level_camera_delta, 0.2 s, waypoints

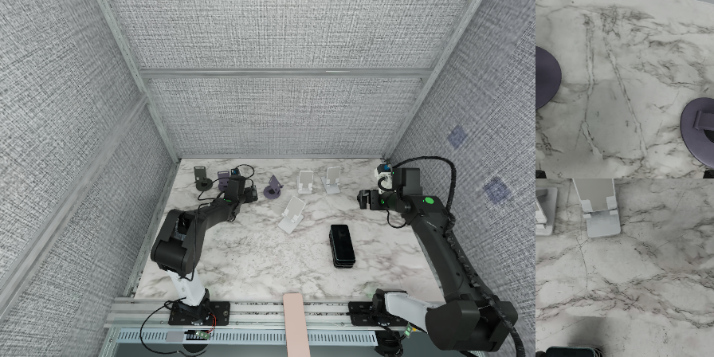R 370 651 450, -2 76 65, 100 0 3, 98. L -111 788 581, 11 63 77, 98 -20 2, 89. Camera 876, -1 77 64, 100 1 0

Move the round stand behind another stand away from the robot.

R500500500500500500501 L556476482519497473501
